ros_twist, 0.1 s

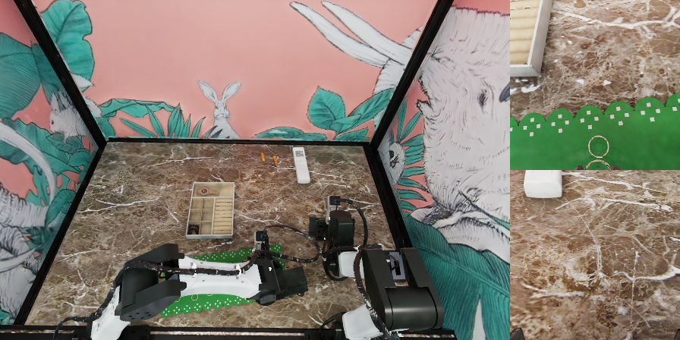R 356 -312 57, 83 -10 -55, -7 -99 8, 91. L 214 -74 61, 71 11 -69, 7 -99 -9, 18. Camera -111 -60 884, 63 -1 -78, 1 -100 2

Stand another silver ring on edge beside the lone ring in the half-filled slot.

right_twist: {linear: {x: 0.000, y: 0.000, z: 0.000}, angular: {x: 0.00, y: 0.00, z: 0.00}}
right_gripper: {position: 0.091}
left_twist: {linear: {x: 0.185, y: 0.130, z: 0.016}, angular: {x: 0.02, y: 1.37, z: -0.02}}
left_gripper: {position: 0.014}
